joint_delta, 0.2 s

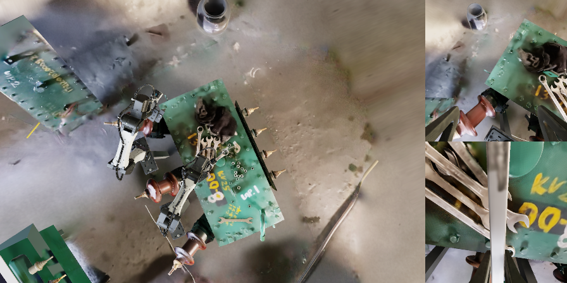R joints 39 101 75 -59 5 26, 272 -3 94, 12 -1 -99, 21 -98 4, 16. L joints 44 76 99 -83 6 11, 212 386 326, 43 27 -86, 53 -85 -1, 94. Camera 423 35 2001, -1 4 -100, 92 -40 -3

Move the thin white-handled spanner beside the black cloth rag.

R570589636504468311484
